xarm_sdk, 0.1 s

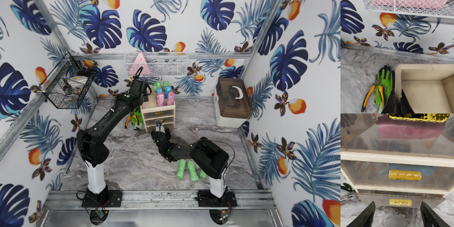R 379 10 113, 93 18 -32, 21 -98 5, 67. L 521 129 274, 81 15 -57, 18 -98 -1, 8. Camera -116 -58 886, 62 0 -78, 0 -100 0
right.set_servo_cartesian([378.8, 9.7, 112.7, 170.5, -71.0, 21.0])
right.set_gripper_position(604)
left.set_servo_cartesian([521.0, 129.4, 274.1, -179.3, -55.2, 10.0])
left.set_gripper_position(72)

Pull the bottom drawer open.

right.set_servo_cartesian([377.3, 2.6, 93.3, 178.2, -74.0, 11.6])
right.set_gripper_position(614)
left.set_servo_cartesian([521.0, 129.4, 274.1, -179.3, -55.2, 9.9])
left.set_gripper_position(0)
